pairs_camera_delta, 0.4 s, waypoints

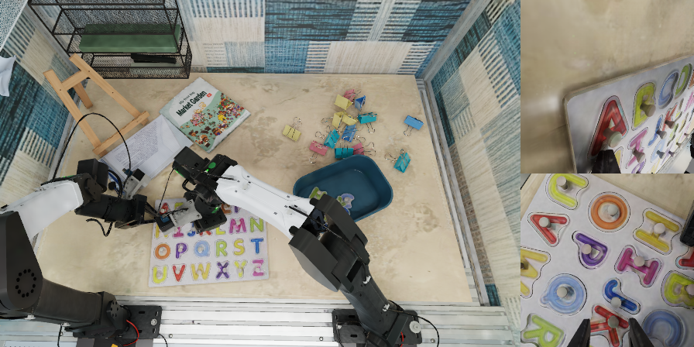R -160 129 749, -40 60 69, -52 -77 37, 28. L -273 117 794, 65 28 71, 76 -30 -58, 0. Camera 791, -1 -40 -92

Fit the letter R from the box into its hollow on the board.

R: position x=+8 y=-15 z=-28 rotation rx=+1.2 ry=+6.0 rz=+11.4 grip=+1 | L: position x=-7 y=+11 z=+9 rotation rx=-1.8 ry=-3.2 rz=+1.4
